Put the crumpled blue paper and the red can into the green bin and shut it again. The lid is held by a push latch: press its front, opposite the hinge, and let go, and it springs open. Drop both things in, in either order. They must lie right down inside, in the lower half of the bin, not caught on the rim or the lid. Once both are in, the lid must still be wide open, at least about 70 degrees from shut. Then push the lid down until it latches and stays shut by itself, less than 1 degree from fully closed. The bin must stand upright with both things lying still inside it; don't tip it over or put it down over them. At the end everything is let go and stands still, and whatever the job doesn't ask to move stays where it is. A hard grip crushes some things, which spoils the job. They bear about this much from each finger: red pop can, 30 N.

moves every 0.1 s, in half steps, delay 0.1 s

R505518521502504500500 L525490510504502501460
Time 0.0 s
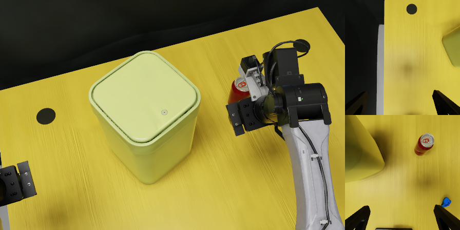C561 R549689360485590542595501532092 L419690320486589543595499532092

R508538542504508501500 L551478522506504501460
R511550562508512501500 L570468531510506502460
R512548577514514502500 L572456529512502504460
R517544586516518502500 L566446528516498504460
R519542590518520503500 L564446528516496504476
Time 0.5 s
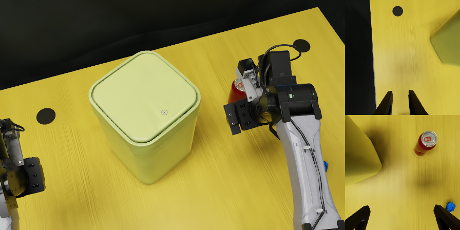C561 R549699365485590541595502530092 L432688325491588546597498523015

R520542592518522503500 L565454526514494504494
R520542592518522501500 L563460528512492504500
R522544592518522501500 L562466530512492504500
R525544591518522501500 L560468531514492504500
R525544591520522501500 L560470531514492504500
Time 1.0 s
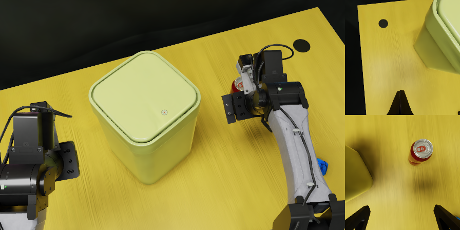C561 R551711378488588546598502522092 L449682332492585552598498518000

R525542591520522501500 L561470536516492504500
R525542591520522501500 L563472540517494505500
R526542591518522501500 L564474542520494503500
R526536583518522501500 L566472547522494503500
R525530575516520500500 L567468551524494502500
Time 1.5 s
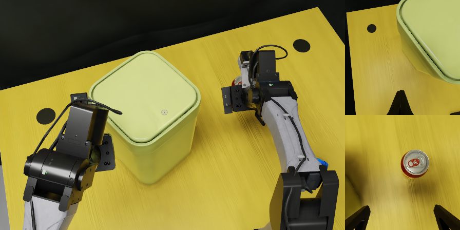C561 R553723392492586551599501513092 L465681337492583555599501513000

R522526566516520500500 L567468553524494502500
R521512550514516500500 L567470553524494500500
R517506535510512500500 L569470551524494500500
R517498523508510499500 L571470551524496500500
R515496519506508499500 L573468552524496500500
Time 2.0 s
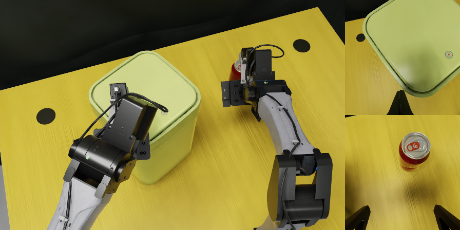C561 R554728399495583555600501508092 L482681344493579561600502509000

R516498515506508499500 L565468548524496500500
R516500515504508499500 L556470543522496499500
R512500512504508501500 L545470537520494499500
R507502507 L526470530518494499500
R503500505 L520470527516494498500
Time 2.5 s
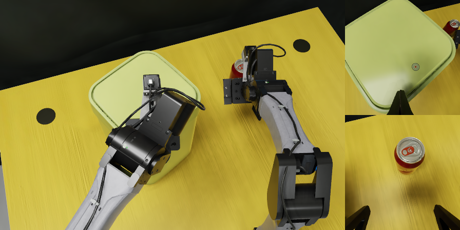C561 R556727401497582558600501504092 L496681351495575566600502505000

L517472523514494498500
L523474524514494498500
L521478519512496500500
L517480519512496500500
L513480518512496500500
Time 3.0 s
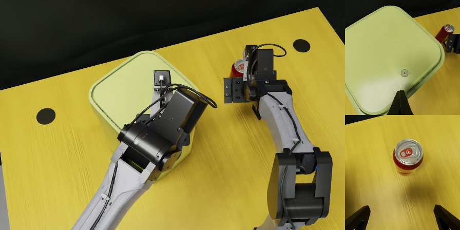C561 R556727402497581558600501503092 L500680353495573568600502505000

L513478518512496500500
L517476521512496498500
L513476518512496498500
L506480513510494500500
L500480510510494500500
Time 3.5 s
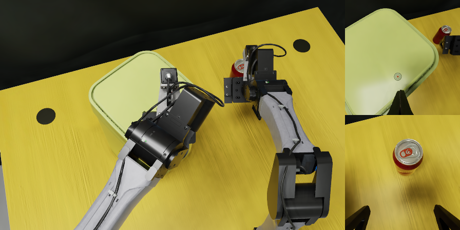C561 R556727402497581558600501503092 L503680355495572569600502504000

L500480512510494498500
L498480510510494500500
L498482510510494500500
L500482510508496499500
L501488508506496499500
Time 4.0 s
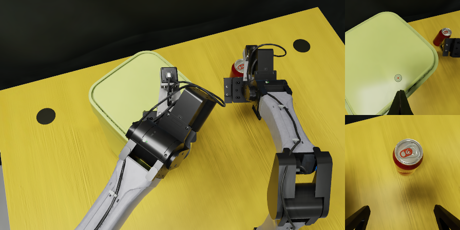C561 R556727402497581558600501503092 L503679355494570571600503506000

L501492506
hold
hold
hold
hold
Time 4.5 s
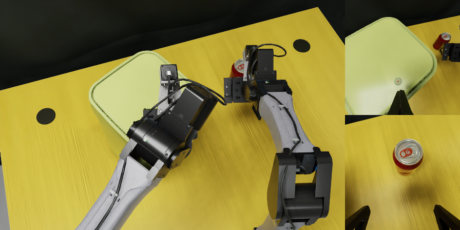C561 R556727402497581558600501503092 L503677356493568573600502507000

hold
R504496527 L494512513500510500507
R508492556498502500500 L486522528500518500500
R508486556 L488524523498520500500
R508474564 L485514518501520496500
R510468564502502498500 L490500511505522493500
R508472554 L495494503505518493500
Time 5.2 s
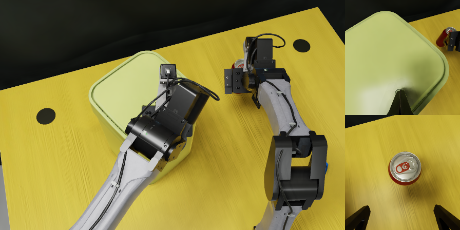C561 R557728411498582557600501502092 L501685361495570571600505502000

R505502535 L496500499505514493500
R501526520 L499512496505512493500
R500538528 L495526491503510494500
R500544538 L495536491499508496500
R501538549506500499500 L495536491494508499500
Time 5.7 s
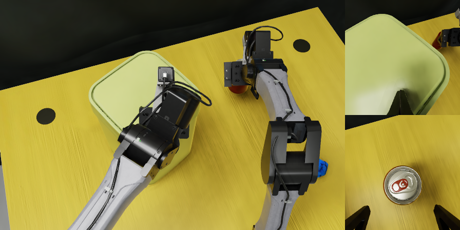C561 R558734418498584555600501501092 L501686363500566575600501498000

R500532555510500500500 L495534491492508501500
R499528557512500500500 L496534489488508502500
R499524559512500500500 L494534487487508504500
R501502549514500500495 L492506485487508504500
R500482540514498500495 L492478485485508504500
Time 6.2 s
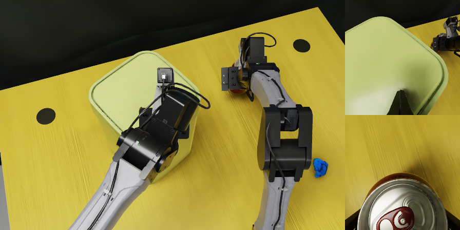C561 R558747423498585552600501501091 L502686363502564577600500498000

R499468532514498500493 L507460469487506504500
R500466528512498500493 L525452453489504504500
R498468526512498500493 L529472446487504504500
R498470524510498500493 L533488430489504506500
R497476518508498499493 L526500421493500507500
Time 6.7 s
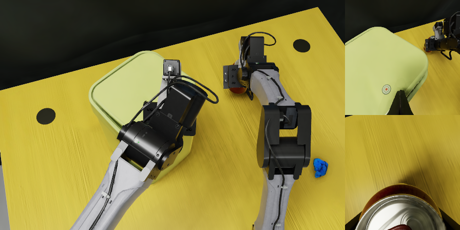C561 R558747425499583555600501501079 L506675359506565576600499494000

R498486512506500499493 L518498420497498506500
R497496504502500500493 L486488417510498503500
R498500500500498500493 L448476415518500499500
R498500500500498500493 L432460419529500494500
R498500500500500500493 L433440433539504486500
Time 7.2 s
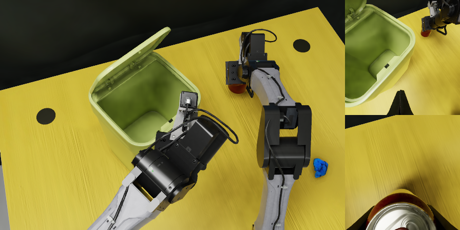C561 R558744427499582558600501501067 L509681342505568573599505489000

R498500500500500500493 L445444447541506486500
R498500500500500500495 L456460459534508491500
R498500500500500500495 L466466469529506494500
R498500500500500500507 L480470483523504495500
L482474485521504497500
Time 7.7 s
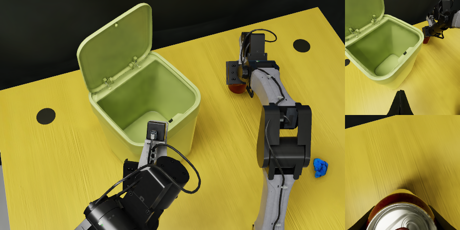C561 R558744427499582558600501501065 L498676331511555583599501486000

L482474485519504497500
L479476481519504497500
L479472481517504495500
L480474483517502495500
L482478485515502496500
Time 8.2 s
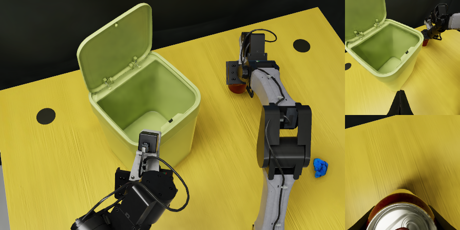C561 R558744427499582558600501501065 L495675328514549586599502483000

L484482485514502498500
L484482485512502498500
L488480488512502498500
L491480493511502496500
L493482495509500497500
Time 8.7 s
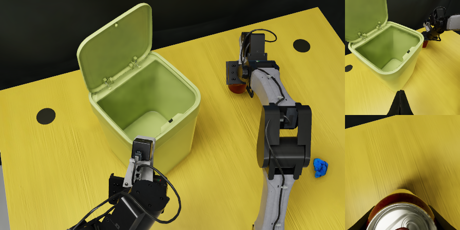C561 R558744427499582558600501501065 L493675326515546587598502482000

L494484497509500497500
L494484497509500497500
L494484497509500497500
L495486495507500497500
L496488497
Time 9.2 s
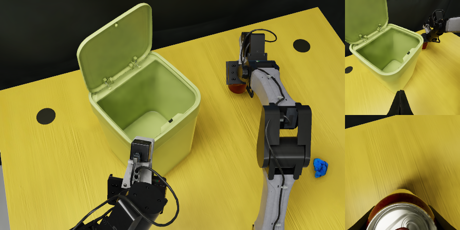C561 R558744427499582558600501501065 L493674326516544588598502482000

L498496500
hold
hold
hold
hold
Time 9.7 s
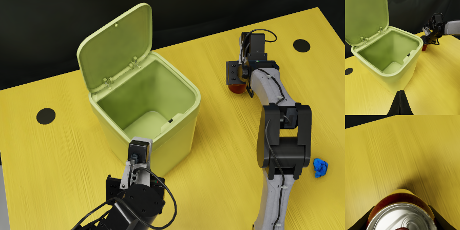C561 R558744427499581558600501501065 L493673325516542589598501482000

hold
R500468500500494500500
R500436500502488500500
R496390499504482503500
R497362491504476503500
R499344482503472505500
R498334471501470504500
R494332459501468504500
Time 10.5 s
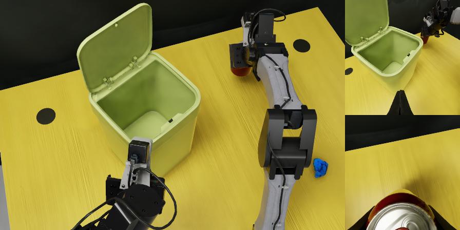C561 R559725433493578562599501510065 L493673325516542589598501482000

R490338448499468504500
R482366416493468505500
R478396391489468504500
R477444375483472505500
R476452369487476504500
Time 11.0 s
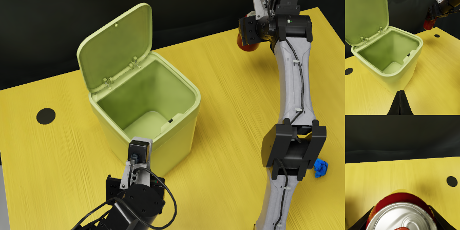C561 R558695427482573566597501526065 L493673325516542589598501482000

R477444371495480505500
R481454400497484504500
R482460406497486504500
R482474406495486503500
R482478390493486505500
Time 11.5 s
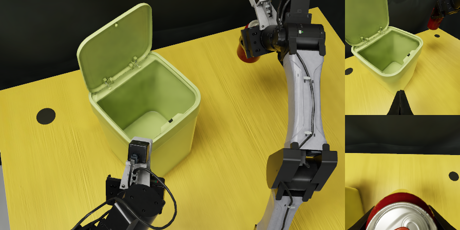C561 R555686411476573564594501534065 L493673325516542589598501482000

R486474407497488506500
R484464405499488506500
R483468402499486504500
R478474391495484505500
R482480406495486505500
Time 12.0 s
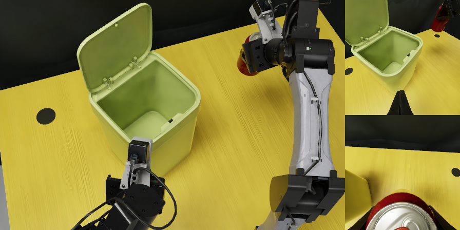C561 R553680397473573563592501539065 L493673325516542589598501482000

R480478404495486505500
R479480400495486505500
R477480389493486505500
R480484406495488505500
R472482405495486505500
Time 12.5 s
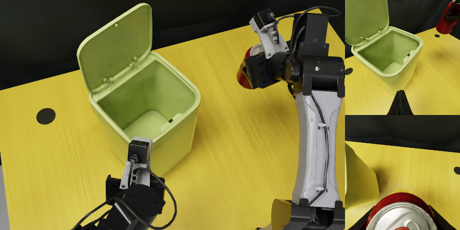C561 R551674383469571563590501544065 L493673325516542589598501482000

R464484405493486505500
R457484398493484505500
R461488413493486505500
R441484420495484505500
R426484428495482505500
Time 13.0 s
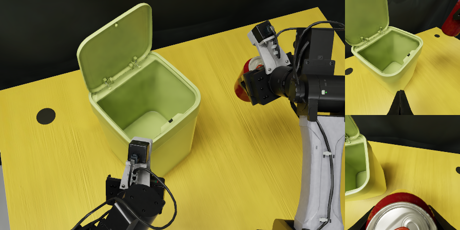C561 R547668371466570563588500548065 L493673325516542589598501482000

R416480430495482505500
R444480443495492505500
R448478458497498504500
R440480469497500504500
R423482476497498504500
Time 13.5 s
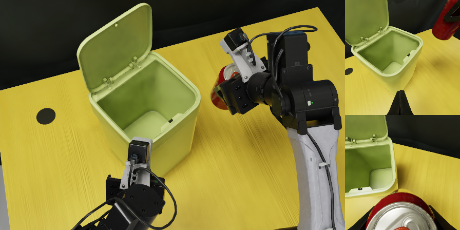C561 R532665364458569558581501558065 L493673325516542589598501482000

R445488488
R448494506496504501500
R443494516498504502500
R425488517500500502500
R443490514
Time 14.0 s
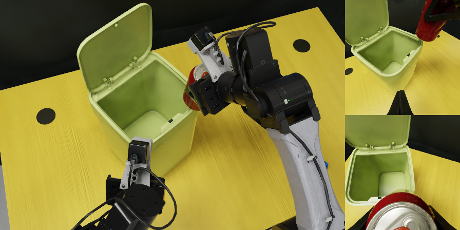C561 R517663364454570555578501563065 L493673325516542589598501482000

R443486517503504505500
R438484519503502505500
R420480520505498505500
R438484519503500505500
R445508518
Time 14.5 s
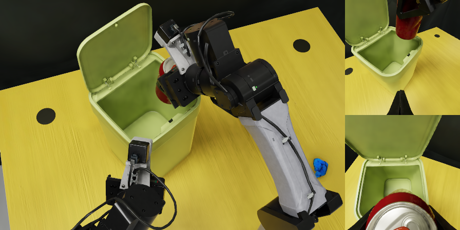C561 R502662367452569554575501566065 L493673325516542589598501482000

R447522518500502502500
R449522514
R457542518498502500500
R467556517496504497500
R476554514496504497500
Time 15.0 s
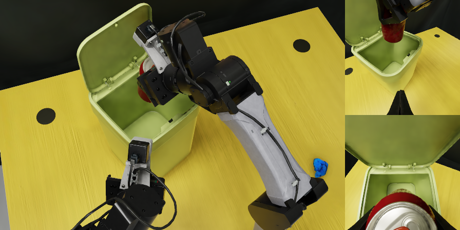C561 R493667370452570553575501567065 L493673325516542589598501482000

R483528507
R487512504503502505500
R490508500
R492508497501502504500
R495504493
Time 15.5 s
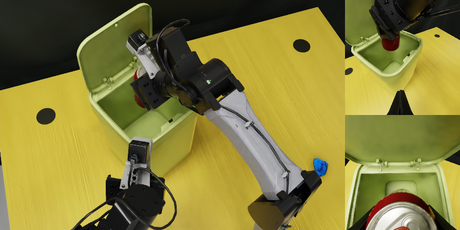C561 R490677373455574550575501566065 L493673325516542589598501482000

R495498491
R497502491
R498500490504502503500
R500492488
R500486488505502505526
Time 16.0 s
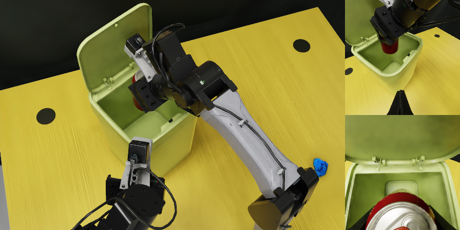C561 R489681374456575550575501566065 L493673325516542589598501482000

R504484486503502505526
R506484487503502505514
R506484485
R506484485
R504484486
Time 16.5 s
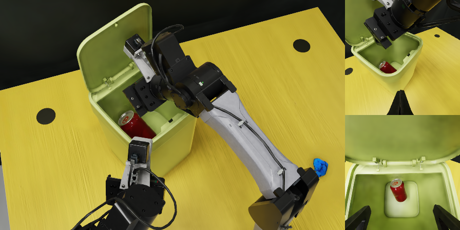C561 R489681374455574550575501566090 L493673325516542589598501482000

R501490492
hold
R500506502
R500506502
R500504500
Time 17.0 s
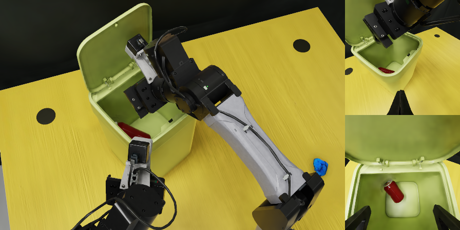C561 R489679372454572552576501565090 L493673325516542589598501482000

R500504500
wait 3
R526498488496504499480
R553496474492508497480
R551494473492508497490
R568490464490510497500
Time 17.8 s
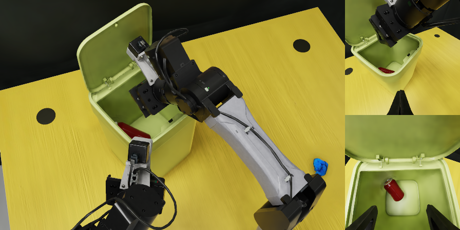C561 R491679370455573551576501565071 L493673325516542589598501482000

R585496460486514496500
R600504455481516493500
R577506461483512493500
R575514461481512493500
R579524462479512493500
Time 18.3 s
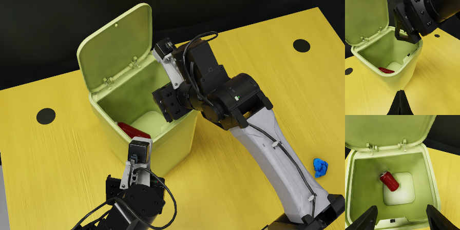C561 R504675365459574553581502559071 L493673325516542589598501482000

R593530460475514492500
R573522463479510495500
R568526464480506497500
R572536467478506497500
R588546469477508494500
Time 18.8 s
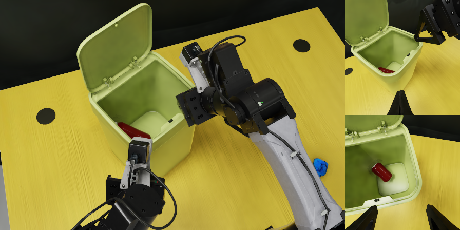C561 R518678362467579552587504549071 L493673325516542589598501482000

R561532471483502495500
R557534470483500495500
R561538473482500497500
R579548476478504497500
R557536474482500497500
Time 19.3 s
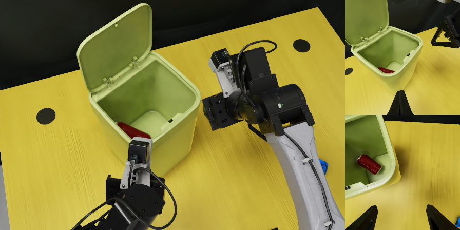C561 R533684361474583549592506540071 L493673325516542589598501482000

R551534473482498497500
R555536472482498499500
R575544473480504499500
R551534471482500499500
R545534470484496502500
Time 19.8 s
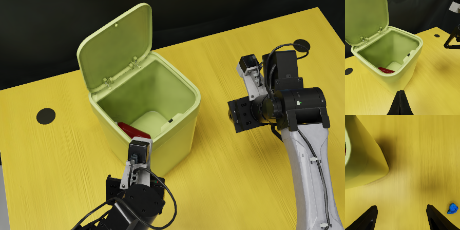C561 R548690361480587545595506531071 L493673325516542589598501482000

R551536471484498502500
R569544472480502501500
R545532472484498502500
R540532474483496504500
R548540475479498505500
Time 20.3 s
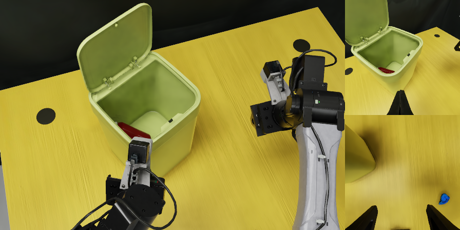C561 R560695360485590542597505525071 L493673325516542589598501482000

R566548476477504505500
R544544478479500507500
R538546479477498507500
R545546481479500507500
R564552479477504507500
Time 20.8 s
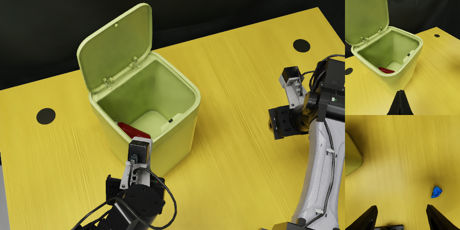C561 R573700359490592538598504518071 L493673325516542589598501482000

R543544480480500509500
R543542484480500509500
R549542485483500507500
R565548486481506507500
R547538487485502506500
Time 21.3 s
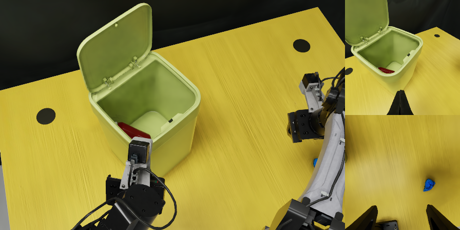C561 R585707358492595530599505511071 L493673325516542589598501482000

R548540489485502504500
R556544490485504504500
R573554489481508503500
R554546490483506504500
R546552491483506504500
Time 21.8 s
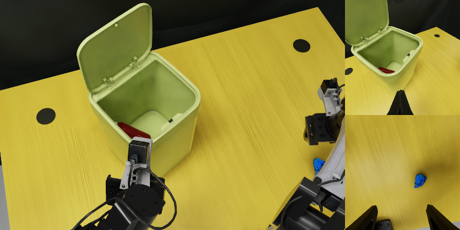C561 R597714357494597524600505503071 L493673325516542589598501482000

R542560490484506502500
R551578486481510503500
R541596484479514503500
R528594486481514503500
R518584491484512502500
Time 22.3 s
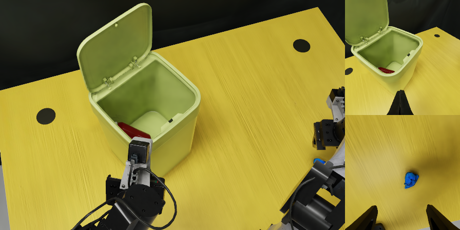C561 R605726356497598517600503497071 L493673325516542589598501482000

R515572494486512502500
R509552493490510502500
R503546490489510504500
R500542490489508506500
R498544490489508506500
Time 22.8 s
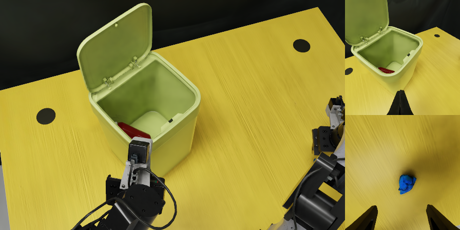C561 R608736357501599514600500491071 L493673325516542589598501482000

R494544487487506508500
R492542487487506508500
R490538488489504508500
R488538488489504508500
R488538488488504510500
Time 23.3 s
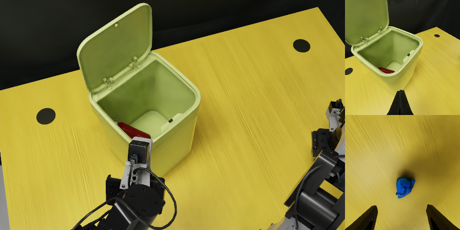C561 R609740356503599512599499487071 L493673325516542589598501482000

R488534488488502510500
R488530488488502510500
R486524486488502510500
R486522486489500508500
R484522485488500510500
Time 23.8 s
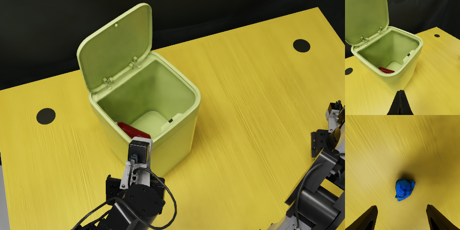C561 R610742357503599512599498486071 L493673325516542589598501482000

R484522485488500510500
R484518485488500510500
R488510486493500507500
R488504488495500505500
R490500488495500505500
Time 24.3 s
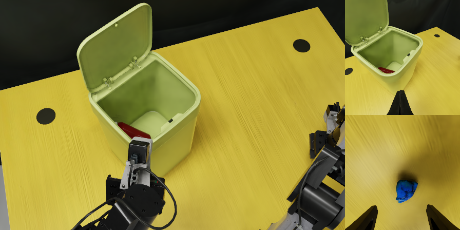C561 R609745356501600509599500486071 L493673325516542589598501482000

R493498493
R495498495
hold
R502496502
R502496502
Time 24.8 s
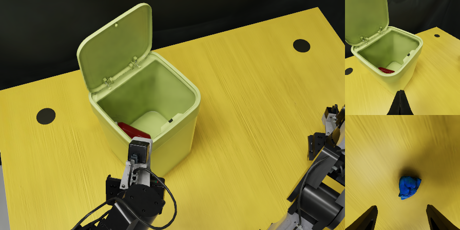C561 R608745355499600506599502486071 L493673325516542589598501482000

R503496505
R503498505
R503496505
R503496505
R503496505
R503498505
R503498505
R504498503
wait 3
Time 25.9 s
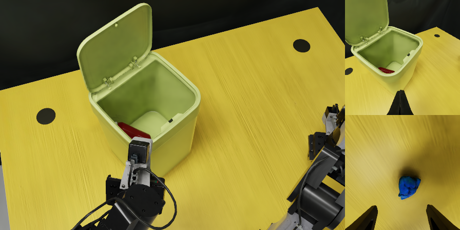C561 R608744355499600506599502486071 L493673325516542589598501482000

hold
R510520502500502498500
R518538501500506498500
R518536503
R512544502
R510544498
R509548497
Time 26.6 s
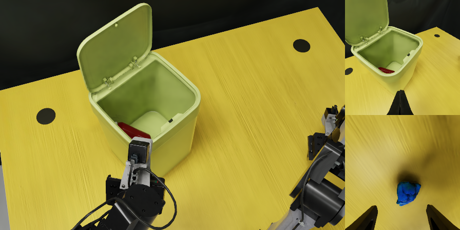C561 R608749356499600506599502486071 L493673325516542589598501482000

R509538497
R509534497
R507530497
R507532495
R505534493
